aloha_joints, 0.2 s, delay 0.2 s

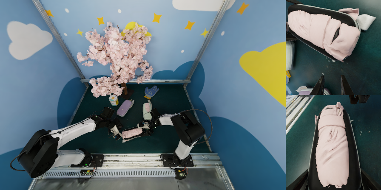R joints 31 103 40 -12 -52 -70, 200 -56 27, -21 77 -60, 97 24 -3, 80. L joints -29 80 39 -25 23 118, 217 105 63, 11 -53 -84, -45 73 -52, 26. Camera -52 -54 803, 63 -2 -78, -1 -100 2
[-0.506, 1.402, 0.677, -0.432, 0.408, 2.061, 0.29, 0.536, 1.790, 0.696, -0.204, -0.906, -1.217, 0.89]

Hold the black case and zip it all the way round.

[-0.526, 1.480, 0.733, -0.439, 0.404, 2.056, 0.31, 0.545, 1.792, 0.693, -0.207, -0.846, -1.225, 0.44]
